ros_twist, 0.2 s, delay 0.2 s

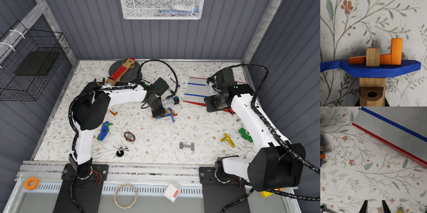R 270 -256 154, 41 11 -91, 26 -97 0, 16. L 301 -39 28, 9 -35 -93, -97 -25 0, 22. Camera -189 -47 818, 56 3 -83, 3 -100 -1

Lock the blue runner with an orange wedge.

right_twist: {linear: {x: -0.002, y: 0.000, z: -0.001}, angular: {x: 0.00, y: 0.00, z: 0.00}}
right_gripper: {position: 0.017}
left_twist: {linear: {x: -0.001, y: -0.002, z: -0.001}, angular: {x: 0.00, y: 0.00, z: 0.00}}
left_gripper: {position: 0.000}
